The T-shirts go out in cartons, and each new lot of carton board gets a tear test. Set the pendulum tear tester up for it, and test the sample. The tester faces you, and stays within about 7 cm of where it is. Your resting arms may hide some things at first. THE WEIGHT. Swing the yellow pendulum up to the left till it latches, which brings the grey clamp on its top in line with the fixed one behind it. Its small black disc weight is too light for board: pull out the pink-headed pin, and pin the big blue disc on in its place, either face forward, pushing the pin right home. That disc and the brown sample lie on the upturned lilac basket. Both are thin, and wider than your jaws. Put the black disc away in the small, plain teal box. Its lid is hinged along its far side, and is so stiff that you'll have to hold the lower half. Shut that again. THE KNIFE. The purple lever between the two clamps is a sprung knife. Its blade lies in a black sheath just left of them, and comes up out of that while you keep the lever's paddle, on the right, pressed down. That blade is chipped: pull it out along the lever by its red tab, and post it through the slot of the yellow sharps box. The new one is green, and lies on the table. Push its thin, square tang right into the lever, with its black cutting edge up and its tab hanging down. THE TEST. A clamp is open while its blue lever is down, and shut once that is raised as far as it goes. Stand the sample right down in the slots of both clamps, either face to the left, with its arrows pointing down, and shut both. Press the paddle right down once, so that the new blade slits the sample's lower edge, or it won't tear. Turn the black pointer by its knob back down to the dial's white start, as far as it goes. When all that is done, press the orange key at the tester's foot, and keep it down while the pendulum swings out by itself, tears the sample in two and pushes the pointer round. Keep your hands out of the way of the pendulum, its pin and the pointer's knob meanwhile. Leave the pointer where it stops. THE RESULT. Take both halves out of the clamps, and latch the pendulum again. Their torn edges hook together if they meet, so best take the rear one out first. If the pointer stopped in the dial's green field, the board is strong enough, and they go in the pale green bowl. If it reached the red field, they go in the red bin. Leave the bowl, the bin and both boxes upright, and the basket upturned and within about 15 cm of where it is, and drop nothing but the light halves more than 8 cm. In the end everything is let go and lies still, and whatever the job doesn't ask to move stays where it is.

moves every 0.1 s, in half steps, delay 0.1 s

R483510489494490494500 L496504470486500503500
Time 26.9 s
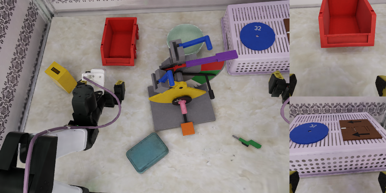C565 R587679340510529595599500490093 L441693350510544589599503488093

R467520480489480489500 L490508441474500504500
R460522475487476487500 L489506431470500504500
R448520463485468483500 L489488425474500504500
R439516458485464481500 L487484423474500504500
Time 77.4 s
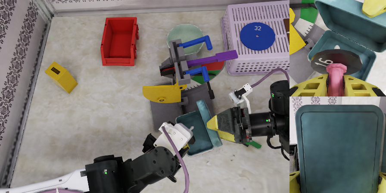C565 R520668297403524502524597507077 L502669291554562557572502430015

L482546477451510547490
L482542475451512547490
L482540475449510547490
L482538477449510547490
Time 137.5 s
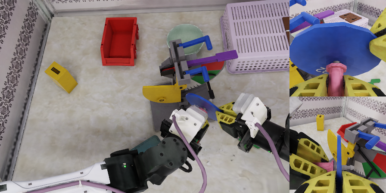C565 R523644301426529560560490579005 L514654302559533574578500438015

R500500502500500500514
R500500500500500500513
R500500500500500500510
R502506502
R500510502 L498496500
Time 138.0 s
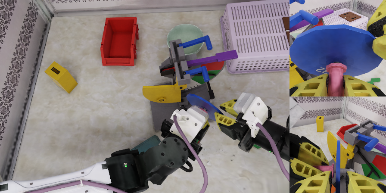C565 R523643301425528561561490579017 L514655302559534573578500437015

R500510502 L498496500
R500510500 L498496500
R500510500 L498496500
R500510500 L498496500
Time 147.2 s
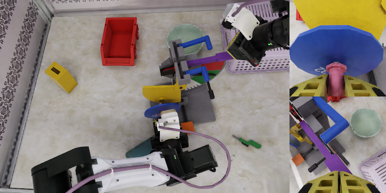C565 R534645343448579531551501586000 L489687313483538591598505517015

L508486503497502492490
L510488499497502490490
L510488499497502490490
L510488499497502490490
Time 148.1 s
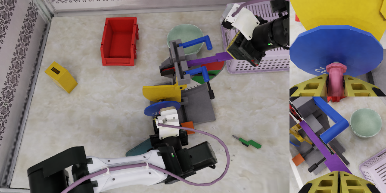C565 R534645343448579531551501586000 L490686314484539591599503516015

L504500500
hold
hold
L500498504
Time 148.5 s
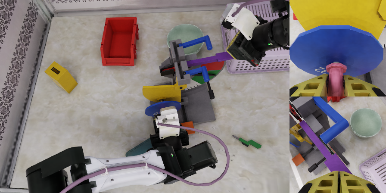C565 R534645343448579531551501586000 L490686314485540590599502516015

L500498506
L499498508
L499498508
L499500510
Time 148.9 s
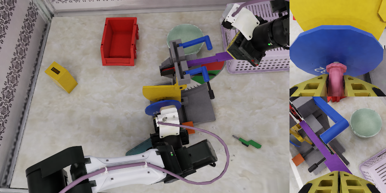C565 R534645343448579531551500586000 L490686314485540590599502516015

L497500510
L495498512
L495498514
L495496518
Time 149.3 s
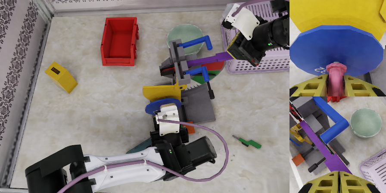C565 R534645343448579531551500586000 L490686316485542590599502516015

L495496518
L497496512
L496496506
L498496502
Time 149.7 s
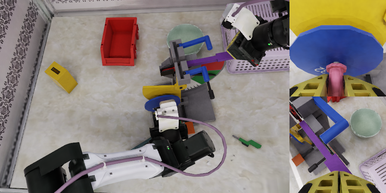C565 R534645343448579531551500586000 L490686318485542590599502516015

L498496502
L498496502506500498490
L498496502506500498490
L498496502
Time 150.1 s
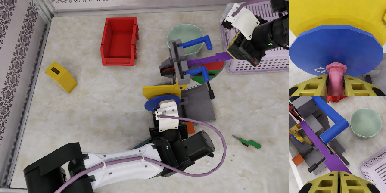C565 R534645343448579531551500586000 L490686318485541590599502515015

L498496502
L498496502
L498496500
L498496500
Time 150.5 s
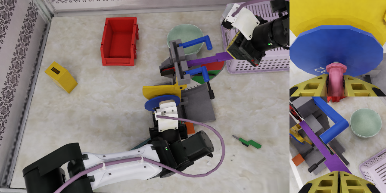C565 R534645343448579531551500586000 L490686318486541590599501515015

L498496500
L498496500
L498496500
hold
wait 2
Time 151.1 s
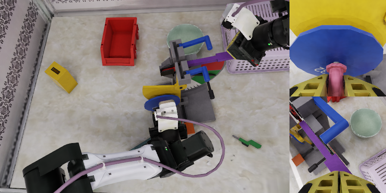C565 R534645343448579531551500586000 L490686318485540590599502515015

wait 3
L498498506498500498490
L497498510
L497496514
L497498516
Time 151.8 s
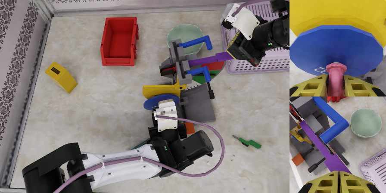C565 R534645343448579531551500586000 L489686319485540591599502516015

L497498516
L499498516498500496490
L497496516
L497496518
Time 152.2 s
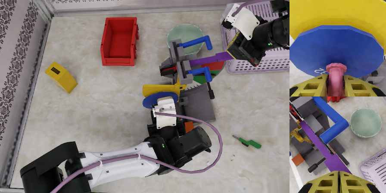C565 R534645343448579531551500586000 L488685321485540591599502516015

L497494518502498496490
L495494516504496496490
L497496514506494496490
L497496514510492497490
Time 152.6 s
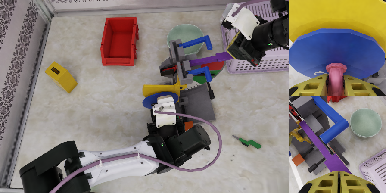C565 R534645343448579531551500586000 L488685321485540590599502516015

L497498514512492497490
L497498514512490497490
L497498516510490497490
L497496516508492497490
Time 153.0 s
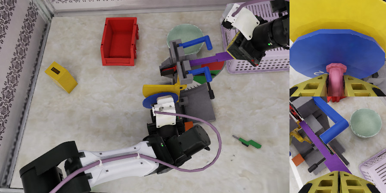C565 R534645343448579531551500586000 L488685321485539591599502516015

L497496516506492498490
L497496516506494498490
L497496516506494498490
L497496516506494498490
L497496516506494498490
L497496516506494498490
L497496516506494498490
L497496516506494498490
L497496516506494498490
L497496516506494498490
L501502510502496498490
L502508506498498498490
L504508506
L506506504500500498490
L506506504
L506506504
L506506504
L506506504
L506506504500500498520
L506506504500500498520
L504508502498500500515
